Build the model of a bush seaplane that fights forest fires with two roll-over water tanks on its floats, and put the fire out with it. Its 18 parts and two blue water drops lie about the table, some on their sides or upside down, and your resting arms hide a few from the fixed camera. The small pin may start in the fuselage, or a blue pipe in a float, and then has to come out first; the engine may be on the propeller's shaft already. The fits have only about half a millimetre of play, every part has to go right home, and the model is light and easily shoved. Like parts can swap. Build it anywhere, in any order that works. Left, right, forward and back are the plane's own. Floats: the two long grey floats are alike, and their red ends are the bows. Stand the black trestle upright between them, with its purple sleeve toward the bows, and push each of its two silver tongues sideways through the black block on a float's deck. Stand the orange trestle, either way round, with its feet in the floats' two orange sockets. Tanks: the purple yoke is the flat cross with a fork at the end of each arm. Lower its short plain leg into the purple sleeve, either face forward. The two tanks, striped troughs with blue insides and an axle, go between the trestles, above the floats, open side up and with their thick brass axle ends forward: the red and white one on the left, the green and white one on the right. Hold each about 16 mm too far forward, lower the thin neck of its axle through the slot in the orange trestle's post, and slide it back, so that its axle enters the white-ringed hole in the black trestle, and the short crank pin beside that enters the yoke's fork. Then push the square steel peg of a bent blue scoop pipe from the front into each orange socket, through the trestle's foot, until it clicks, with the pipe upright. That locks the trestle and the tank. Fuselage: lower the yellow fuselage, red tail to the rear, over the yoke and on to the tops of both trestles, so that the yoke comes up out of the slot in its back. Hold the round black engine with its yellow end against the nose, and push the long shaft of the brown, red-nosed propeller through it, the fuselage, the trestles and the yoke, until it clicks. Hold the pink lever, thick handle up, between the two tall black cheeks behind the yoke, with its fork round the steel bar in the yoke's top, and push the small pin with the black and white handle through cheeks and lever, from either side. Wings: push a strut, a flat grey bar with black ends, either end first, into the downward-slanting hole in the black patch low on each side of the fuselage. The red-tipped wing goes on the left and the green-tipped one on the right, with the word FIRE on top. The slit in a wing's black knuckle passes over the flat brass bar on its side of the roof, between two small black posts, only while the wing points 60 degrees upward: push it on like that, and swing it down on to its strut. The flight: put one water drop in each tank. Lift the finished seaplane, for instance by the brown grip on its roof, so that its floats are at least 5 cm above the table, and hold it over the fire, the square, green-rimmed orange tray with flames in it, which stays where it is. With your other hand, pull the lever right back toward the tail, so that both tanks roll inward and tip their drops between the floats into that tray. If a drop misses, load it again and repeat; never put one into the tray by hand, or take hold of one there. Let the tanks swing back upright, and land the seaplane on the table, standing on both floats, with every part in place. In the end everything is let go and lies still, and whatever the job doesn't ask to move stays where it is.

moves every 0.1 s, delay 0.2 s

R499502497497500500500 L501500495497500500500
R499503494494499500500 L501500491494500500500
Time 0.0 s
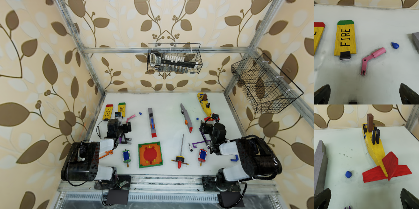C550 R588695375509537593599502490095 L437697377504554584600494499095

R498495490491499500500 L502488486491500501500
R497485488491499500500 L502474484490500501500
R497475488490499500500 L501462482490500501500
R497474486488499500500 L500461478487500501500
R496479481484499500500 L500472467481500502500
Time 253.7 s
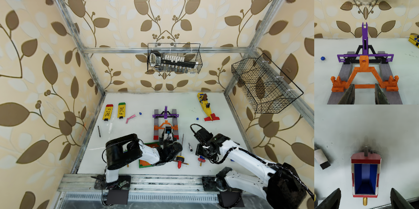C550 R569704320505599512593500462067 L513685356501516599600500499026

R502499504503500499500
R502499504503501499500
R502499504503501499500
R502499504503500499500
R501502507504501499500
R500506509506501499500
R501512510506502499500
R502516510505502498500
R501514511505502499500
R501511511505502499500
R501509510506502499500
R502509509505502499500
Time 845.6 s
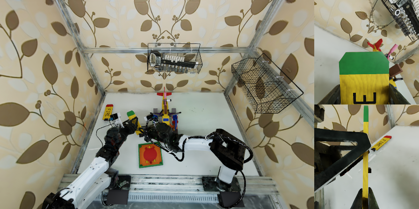C550 R471670350415523548553542574006 L462662361535516592576437482062

R504502505500503499495 L500488500505500499532
R503502505500503499495 L499489500504500499532
R503502504 L498490496504499499527
R499499497499497500495 L496492492503499499500
R497497493499494501495 L493494485502499500500
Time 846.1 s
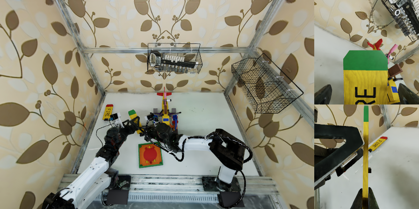C550 R472671352418524552557540571006 L462662361535516592575437482092

R495497491499493501495 L490500480499499500500
R494496489499492501495 L490505475497500501500
R493496488500491501495 L491511471494501502500
R496496489502488500495 L493510472491505503500
R499496490505486499495 L495507473488508503500
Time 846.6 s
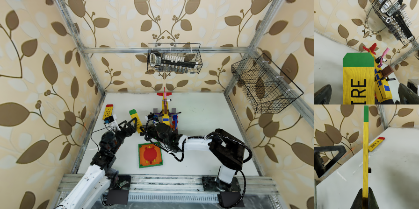C550 R473671353419524554559540570006 L459655354535509593574436478092

R502495490508483497495 L498502480487509502500
R505496490510481496495 L503494483490510501500
R507496488512479494495 L507493485490511500500
R507493485513477494495 L507494486489511500500
R508490483514475494495 L506493487489512500500
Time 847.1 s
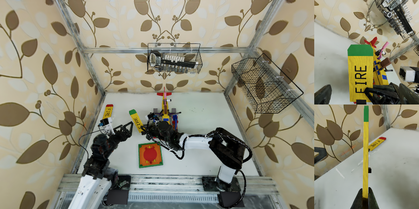C550 R474672354417524549555534576006 L456654346540518590573435481092

R509489482515474494495 L506492488489512500500
R511489481515473493495 L507492488489514500500
R511490480515472492495 L509490487489515499500
R511490480516471491495 L508490488489515499500
R511487480516470492495 L509490488489516499500
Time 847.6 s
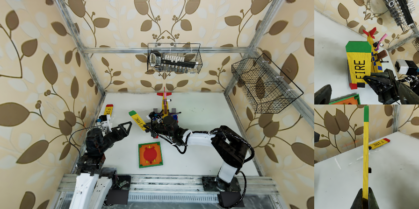C550 R478672356411526538543516589006 L456651344548531582571431484092

R509482481517470493495 L509490489489517498500
R509479481517470494495 L509491490490517498500
R509478480517470494495 L509491490490517497500
R511479480516470493495 L509491490491517497500
R511479480516470493495 L509490491492517497500
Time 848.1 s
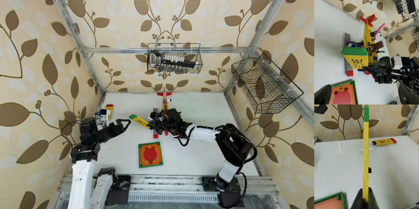C550 R483672358408532523523495597006 L456647343559542569567427487092

R512480479515470493495 L509491491492517497500
R511482478513470493495 L510491491493517497500
R512485477512471493495 L510491492494516497500
R511489477510472493495 L511492492494516497500
R511495477508473492495 L512492492495515496500
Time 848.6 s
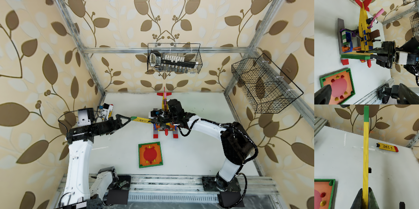C550 R485665360408539510498471596006 L457645344570550551563424487092

R510498477505474492495 L513492492495515496500
R510497476504475493495 L513493493495514496500
R510494476503477495495 L513493493496514496500
R509493476502478496495 L513493494497513496500
R508492477501480497495 L513494494497511496500
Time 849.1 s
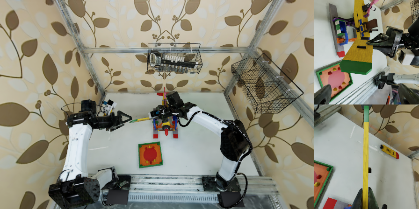C550 R487661361413550499472454585006 L460644345578553534560421486092

R507491478500482498495 L513494495498510496500
R506492478496486500495 L513495497499507496500
R505493479494489502495 L513496498500505496500
R504495480492491503495 L513497499501503496500
R503495481492492503495 L512498500500501496500
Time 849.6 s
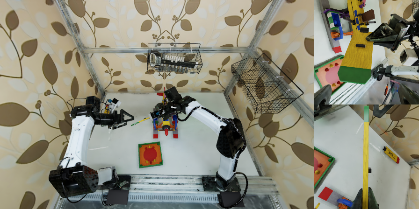C550 R488659360417555494460449576006 L463645345581554524558421482092

R503494482491492504495 L511500499500501496500
R503493482491492504495 L510501498500500497500
R503492482491493504495 L509500497
R502491482492493504495 L508500497
R502491482492493504495 L507500498
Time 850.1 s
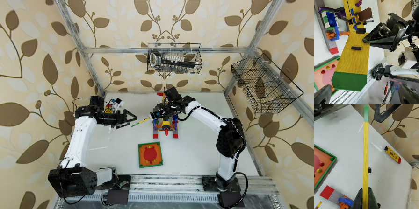C550 R488660360418556493459449576006 L467646346582553523557420482092

R502491482492493504495 L506502498
R502491482492493504495 L505502498
R502491482492493504495 L504502497499501499500
R502491482492493504495 L503501497
R502491483492493505495 L502501497
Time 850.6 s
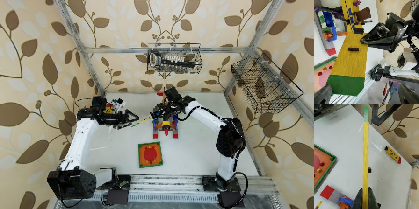C550 R488660360418556493459449576006 L468646346582552524556419482092

R501491485493494505495 L502501497
R500492488495495504495 L501501497
R499492490496495504495 L501501497
R499492491497496504495 L501501497
R499492491497496504495 L501501497
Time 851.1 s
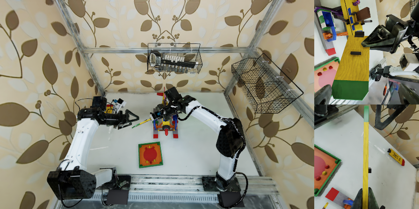C550 R489659358418555488457453577006 L469646346582552523556419482092

R499494492497496504495 L501501497
R499494492497496504495 L501501497
R499494492497496504495 L501501497
R499494492497496504495 L501501497
R499494492497497503495 L501500497
R499495493498497503495 L501499498
R500496494498497502495 L501498498
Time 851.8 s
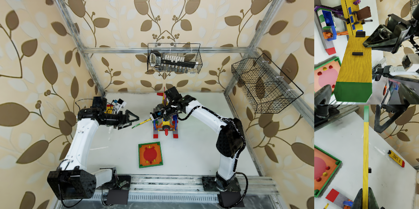C550 R489658357417554487457453577006 L469647346582552523556419482092

R500496494498497502495 L501498499
R499496494498498502495 L501498499
R499495495498498503495 L501498499
R499496495498498503495 L501498499
R499496495498498503495 L501498499
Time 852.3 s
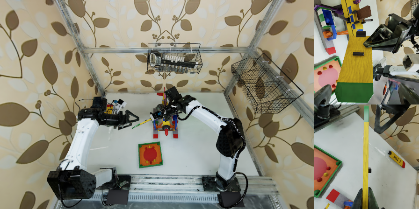C550 R489658357417554486456453577006 L469647346582552523556419482092

R499496495498498503495 L501498499
R499496495498498503495 L501498499
R499496495498498503495 L501498499
R499496495498498502495 L501498499
R499497496
R500497497
R500498498
R500498498
R500498498
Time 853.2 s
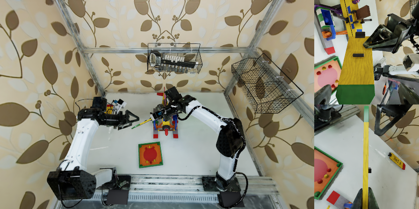C550 R489658356417553485456453577006 L469646345583551523555419482092

R500498498
R500498498
R500498498
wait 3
L499500500
L499501500
L497501500500500499500
L496502500499499498500
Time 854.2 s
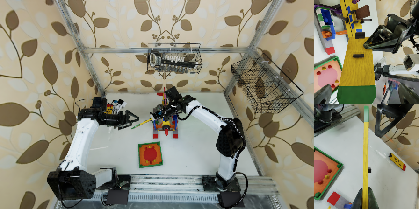C550 R489658356416552484456453577006 L469646345583551522555419482092

L497503499
L496504500497499498500
L495505500497499498500
L495505501497499498500
L497506502497499498500
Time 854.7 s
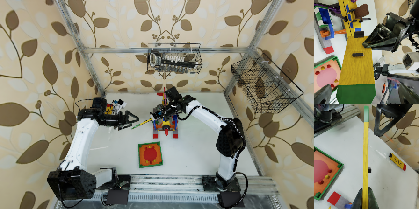C550 R489658356416553484456454577006 L469646345584550522554418481092

L499508503497499498500
L502509504497499499500
L504509506
L506508507
L507508507
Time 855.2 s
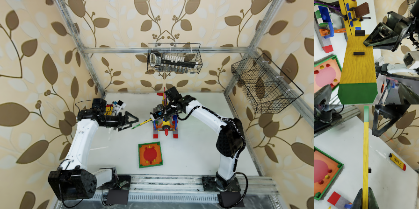C550 R489657356416553484456454577006 L469647344585549521553417483092

L506507507
L505506507
L504506507500497501500
L504507507500497501500
L503508507500497502500
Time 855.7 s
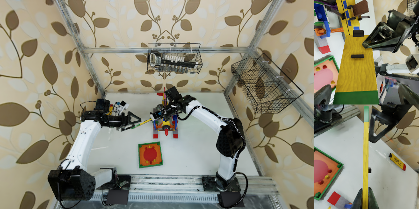C550 R489657356416552484456454577006 L472649345586548519551416483092

L502508508500496502500
L502507508500496502500
L502507508500496502500
L502507508500496502500
L502507508501496503500
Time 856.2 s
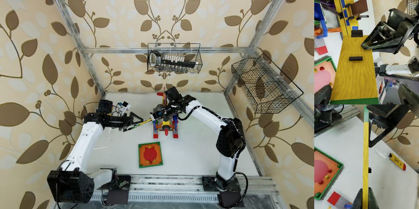C550 R489657356416552484456454577006 L475650345586547519550415483092

L502507508501496503500
L502506508501496503500
L500506508500497502500
L500506508500497502500
L499506507500497502500
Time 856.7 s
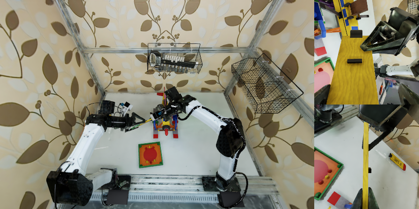C550 R489657356416552484456454577006 L477651345586547520550415483092

L499506507500497502500
L498505507501497502500
L497505507501497502500
L497505507500497502500
L497505506500497502500
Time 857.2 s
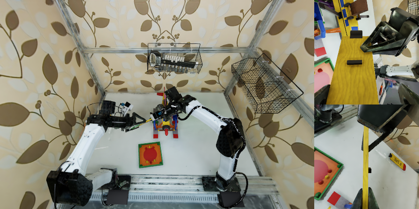C550 R489657356416552484456454577006 L477652345586547520550415483092

L497505506500497502500
L497505506500497502500
L497505506500497502500
L497505506500497502500
L497504506500497502500
L498503504
L499502503
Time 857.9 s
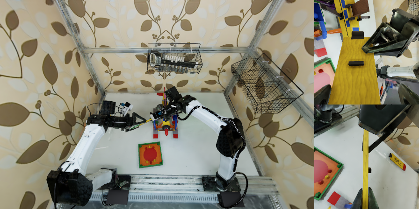C550 R489657356416552484456454577006 L477652346585548521551416483092

L499501502
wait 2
L499501501
L499502501500500501500
L499504501499501501500
L500505500
L500506500499502502500
L500507500498502503500
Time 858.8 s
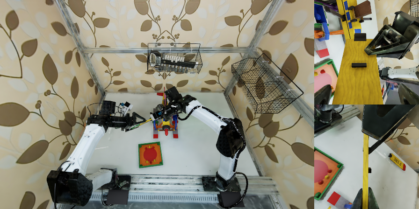C550 R489657356416552484456453577006 L477653347585549522552416484092

L499508500498502503500
L499507500498502503500
L499504500
L500503500
hold
